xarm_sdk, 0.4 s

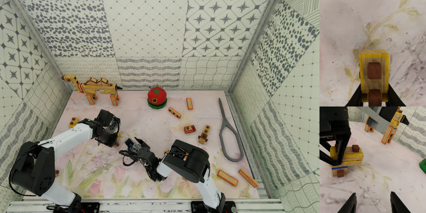R 307 78 56, 78 57 -24, 62 -72 32, 50. L 315 189 53, 23 -11 -97, -41 -91 0, 31. Camera -107 -68 869, 63 0 -77, -1 -100 0
right.set_servo_cartesian([307.2, 78.0, 56.4, 127.6, -66.5, 91.1])
right.set_gripper_position(463)
left.set_servo_cartesian([315.4, 189.5, 53.1, 179.8, -14.6, -24.2])
left.set_gripper_position(288)

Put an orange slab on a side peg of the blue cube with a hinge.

right.set_servo_cartesian([340.3, 34.7, 77.5, 136.3, -58.2, 82.2])
right.set_gripper_position(464)
left.set_servo_cartesian([307.9, 193.3, 51.4, 180.2, -12.8, -23.8])
left.set_gripper_position(0)
